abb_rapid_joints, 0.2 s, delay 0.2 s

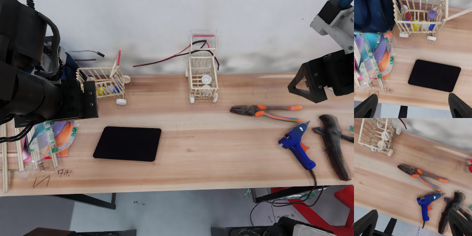R joints -18 80 87 -76 -15 -34, 292 -278 241, 40 13 -91, 32 -95 0, 94. L joints -7 71 68 -65 -5 -14, 270 209 188, 38 4 -92, 12 -99 1, 94. Camera 57 4 545, 46 -3 -89, -3 -100 2
T_ROB_R: MoveAbsJ [-17.7,79.9,86.8,-76.2,-14.6,-33.7], vmax, fine, tool0;
T_ROB_R: g_MoveTo 94.0;
T_ROB_L: MoveAbsJ [-7.5,70.7,68.1,-65.4,-4.9,-13.5], vmax, fine, tool0;
T_ROB_L: g_MoveTo 94.0;

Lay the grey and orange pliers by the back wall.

T_ROB_R: MoveAbsJ [-19.9,83.9,84.4,-73.0,-20.8,-47.7], vmax, fine, tool0;
T_ROB_R: g_MoveTo 89.3;
T_ROB_L: MoveAbsJ [-15.8,71.7,58.6,-55.9,-11.9,-29.0], vmax, fine, tool0;
